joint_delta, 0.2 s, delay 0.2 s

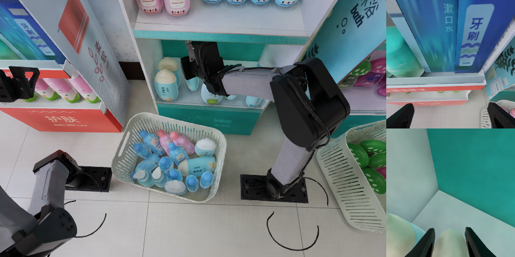R joints 38 105 60 14 8 3, 415 -21 322, 75 42 -51, 49 -87 0, 40. L joints 39 38 66 -66 32 23, 187 363 516, 85 1 -53, 1 -100 -1, 92. Camera -99 -64 905, 39 2 -92, 5 -100 0

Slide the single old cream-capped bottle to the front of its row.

R502494449691548467460
